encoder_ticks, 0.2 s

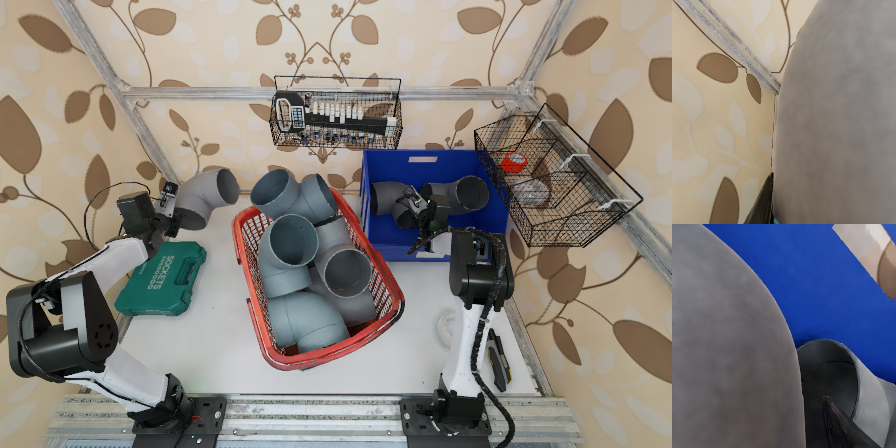R joints -5 129 78 31 -1 -43, 612 -353 93, 94 -6 -35, 19 -75 63, 54. L joints 15 98 64 5 -6 33, 483 454 187, 81 32 -49, 3 -86 -52, 10. Camera -54 -59 799, 63 1 -78, 0 -100 -1
1995,3520,2931,2406,2039,1557,54,2216,3166,2778,2101,1984,2423,10

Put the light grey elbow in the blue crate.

1994,3515,2926,2407,2041,1557,55,2207,3103,2780,2128,1988,2367,0
